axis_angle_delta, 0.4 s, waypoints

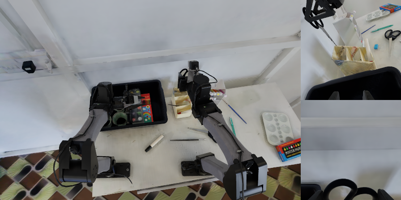R 394 -157 283, 96 10 -27, 10 -99 0, 63. L 287 57 214, 17 -96 -21, -92 -8 -39, 29. Camera -89 15 900, 49 0 -87, -2 -100 -2

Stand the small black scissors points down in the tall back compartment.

right position: 0.0 0.1 -8.1; rotation: 0.27 -0.92 -0.29 1.7; gripper: 2.3
left position: 0.0 0.0 0.0; gripper: 2.9
